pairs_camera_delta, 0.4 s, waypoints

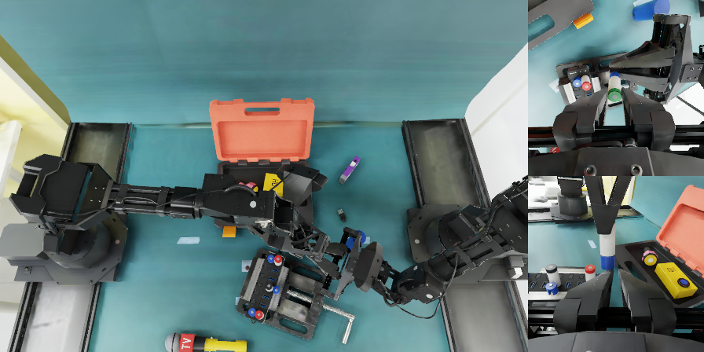R 95 162 736, -88 -33 34, 43 -86 28, 5. L 68 142 680, 31 44 84, 85 27 -45, 17. Camera 873, -2 -42 -91

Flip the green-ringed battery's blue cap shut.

R: position x=+2 y=+2 z=+0 rotation rx=+0.2 ry=-0.3 rz=-0.9 grip=+15 | L: position x=+0 y=-9 z=+4 rotation rx=+0.5 ry=-0.4 rz=-0.9 grip=-17
